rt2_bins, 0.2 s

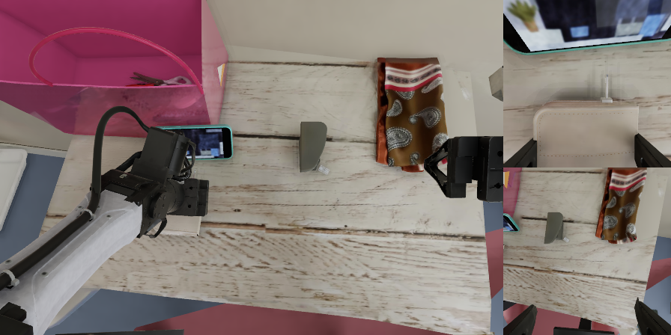R 280 -240 300, 44 14 -89, 11 -99 -10, 92. L 302 165 35, 32 -4 -95, -3 -100 3, 80. Camera 103 16 701, 37 2 -93, 5 -100 0

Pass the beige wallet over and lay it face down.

0 131 143 118 154 134 130 0 131 122 141 101 124 132 80
